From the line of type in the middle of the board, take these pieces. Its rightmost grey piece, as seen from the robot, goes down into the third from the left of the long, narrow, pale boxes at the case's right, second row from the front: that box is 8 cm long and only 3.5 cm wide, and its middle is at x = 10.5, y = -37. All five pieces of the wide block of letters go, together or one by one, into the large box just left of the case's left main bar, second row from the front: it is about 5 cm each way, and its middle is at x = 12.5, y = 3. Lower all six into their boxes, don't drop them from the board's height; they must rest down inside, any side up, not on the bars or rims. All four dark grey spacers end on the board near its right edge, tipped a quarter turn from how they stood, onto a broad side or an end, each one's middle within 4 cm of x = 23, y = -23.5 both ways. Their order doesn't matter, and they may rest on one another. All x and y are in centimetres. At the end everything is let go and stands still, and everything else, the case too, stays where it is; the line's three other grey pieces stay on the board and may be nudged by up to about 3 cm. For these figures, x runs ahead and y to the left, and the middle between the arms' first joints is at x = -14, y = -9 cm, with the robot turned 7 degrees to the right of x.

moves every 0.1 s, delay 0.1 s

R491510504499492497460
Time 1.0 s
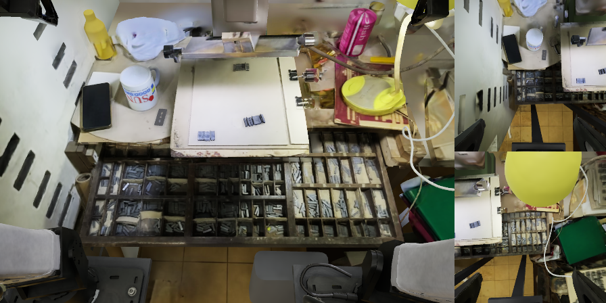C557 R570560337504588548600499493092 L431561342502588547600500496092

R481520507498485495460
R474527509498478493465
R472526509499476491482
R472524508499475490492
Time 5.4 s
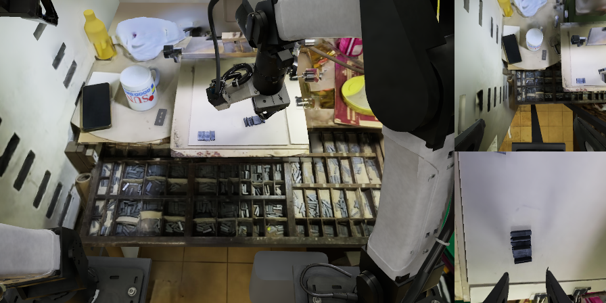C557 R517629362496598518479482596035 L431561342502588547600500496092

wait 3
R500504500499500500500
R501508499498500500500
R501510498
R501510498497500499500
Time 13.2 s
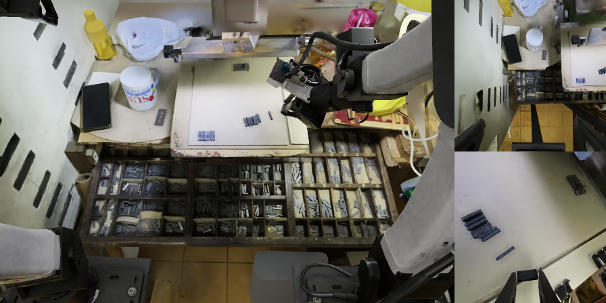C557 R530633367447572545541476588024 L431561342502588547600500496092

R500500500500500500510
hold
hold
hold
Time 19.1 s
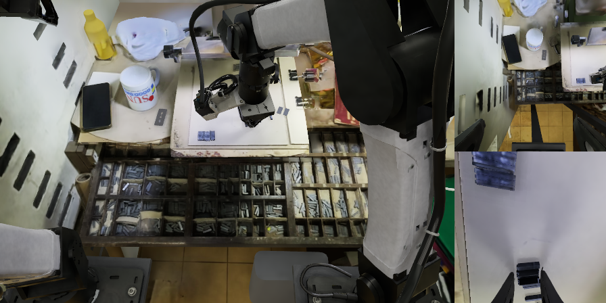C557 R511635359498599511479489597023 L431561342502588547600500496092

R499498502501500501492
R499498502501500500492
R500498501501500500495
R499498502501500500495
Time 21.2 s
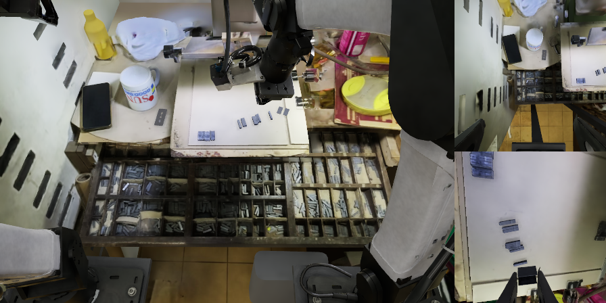C557 R518622363479596520491478597019 L431561342502588547600500496092

R524501491494501526500
R522500491494500525500
R512498492496499520500
R503506490498498514500
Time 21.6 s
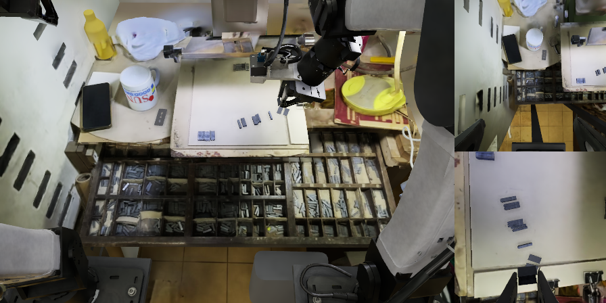C557 R529623363460590517501482598019 L431561342502588547600500496092

R498515488498498509500
R499520487497498506500
R501520489497499505500
R502518490496499504500
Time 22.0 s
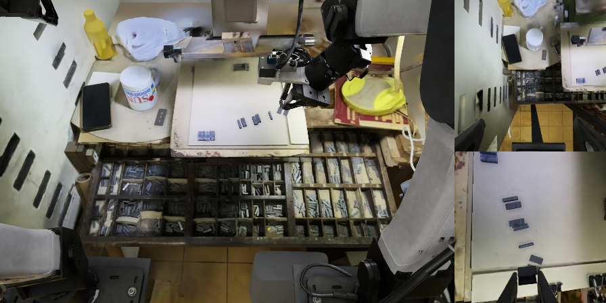C557 R529626363453587516500482598019 L431561342502588547600500496092

R503516490496500503500
R503515491497500503500
R503515491497501503500
R504516491497501503500
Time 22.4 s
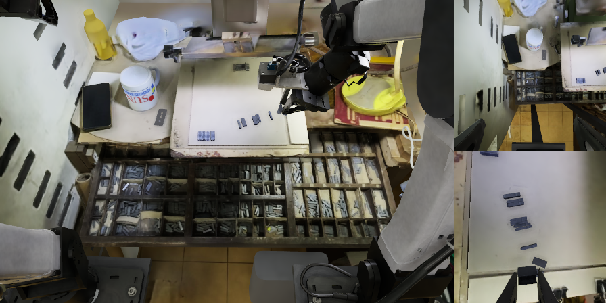C557 R529629362453587516499482598019 L431561342502588547600500496092

R504515491497501503500
R503512491497501503500
R502510490497500503500
R502508491497500503500
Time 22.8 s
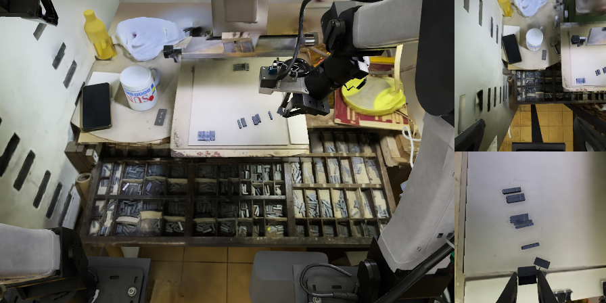C557 R530631362453587516499482598019 L431561342502588547600500496092

R502508491497501503500
R502508491497501503500
R502507491497501503500
R501505493497501503500
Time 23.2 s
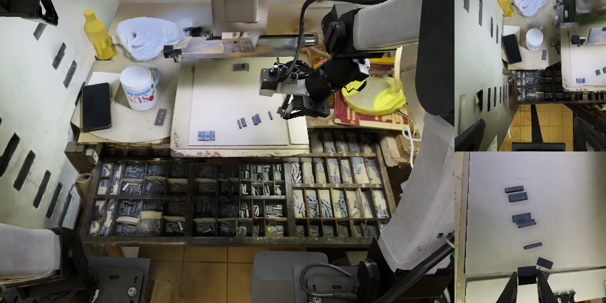C557 R530632361453587515500483599019 L431561342502588547600500496092

R500503497
R499501498
hold
hold
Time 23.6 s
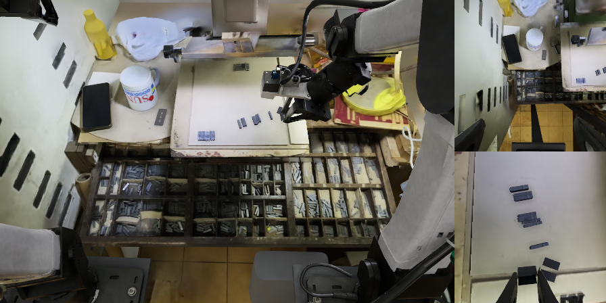C557 R530633360451586514501485599019 L431561342502588547600500496092

hold
hold
R500500500500500500518
R501500500500500500518
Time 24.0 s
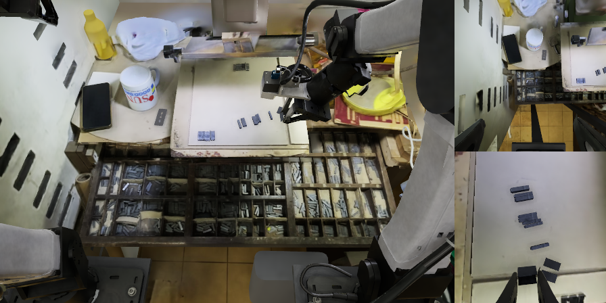C557 R530633360450586513501485599022 L431561342502588547600500496092

R500500501500500500510
R500500500
hold
hold
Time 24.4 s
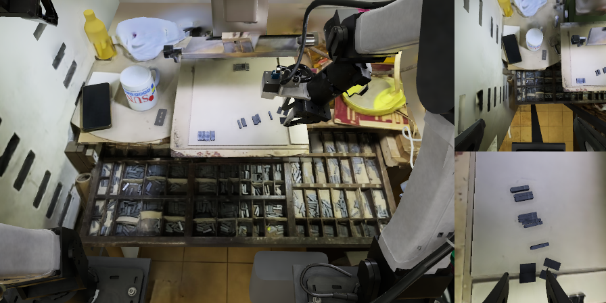C557 R530633360450586513501485599035 L431561342502588547600500496092

R500483505506500500500
R500466510511500500500
R498467509510507502495
R497472507508515504495
R496484500502521507492
R495491496497525508492
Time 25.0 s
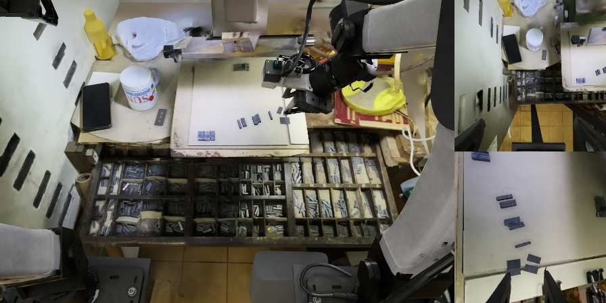C557 R530627363450583526508474596030 L431561342502588547600500496092

R495490497496526509492
R493489498497527508492
R493489498497527508494
R494490498496528508500
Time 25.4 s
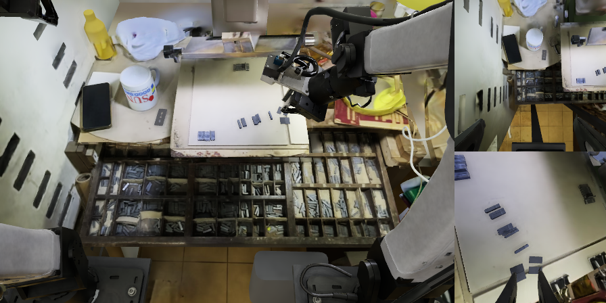C557 R528626362451578537533477592018 L431561342502588547600500496092

R496491499496528508500
R496491500497529508500
R496491501497529508500
R497491502497529507500
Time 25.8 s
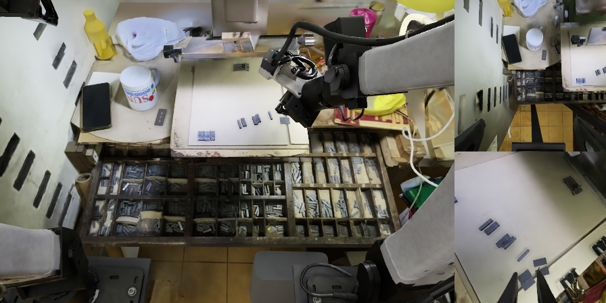C557 R526626361455576547556483581017 L431561342502588547600500496092

R498491504498530507500
R499491505498530507500
R500492505498531507500
R500491506499531506500
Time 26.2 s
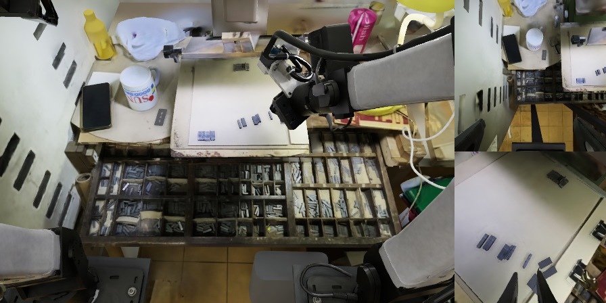C557 R524626362463574555576490564017 L431561342502588547600500496092

R501490506500531506500
R502489507501531506500
R503488507501532507500
R502488507501532507500
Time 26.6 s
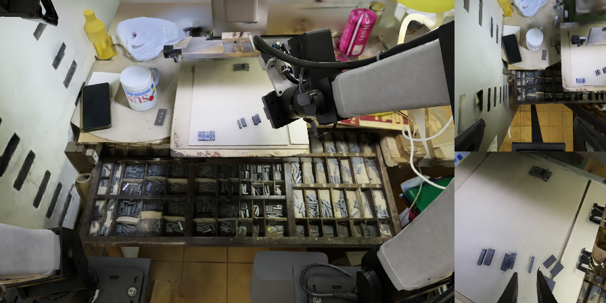C557 R522626362473575561590497543017 L431561342502588547600500496092

R503494509502524505500
R504498511503516503500
R505502511503510501500
R503506508502507499500
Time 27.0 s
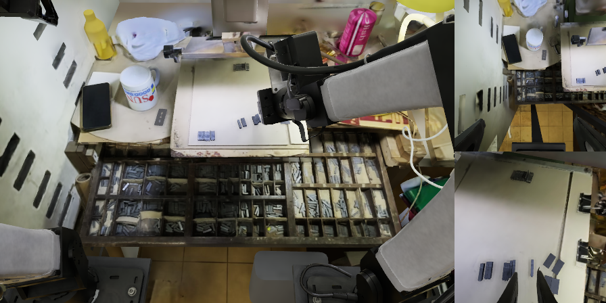C557 R522626364482574565597502525017 L431561342502588547600500496092

R502505506502505499500
R502506505502504499500
R502506504502503499500
R503508503501503498500
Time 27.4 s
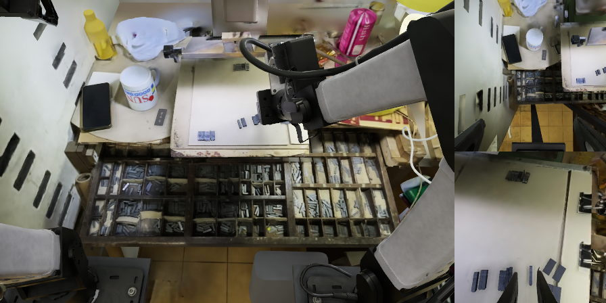C557 R522629366483573566597502523017 L431561342502588547600500496092

R503506502500503498500
R503502502501503498500
R503499502501503498500
R503498503502503498500
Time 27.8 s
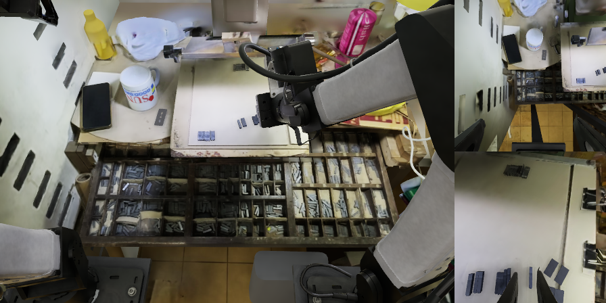C557 R522631366483573566597502523017 L431561342502588547600500496092

R503498503502503498500
R503498502502503498500
R502499502
hold
hold
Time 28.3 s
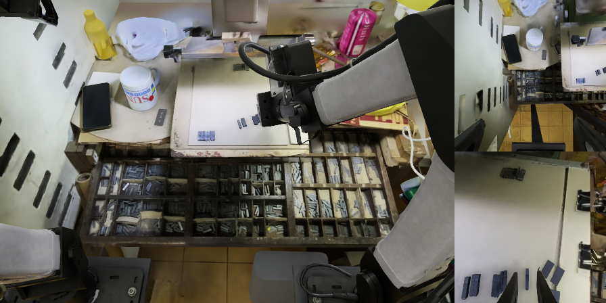C557 R523630366486573567598500520017 L431561342502588547600500496092

hold
hold
hold
hold
